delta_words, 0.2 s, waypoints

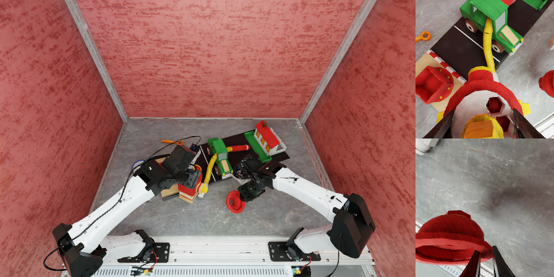R 163 787 309, -24 97 -1, 83 22 51, 13. L -61 657 356, 27 82 51, 88 0 -48, 65. Camera 886, 1 78 63, 100 -1 0

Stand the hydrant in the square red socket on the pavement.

R left 36 up 13 away 22 tipaway 7 ccw 6 tipleft 7 close 13 L left 3 up 39 away 25 tipaway 6 cw 11 tipright 5 close 41
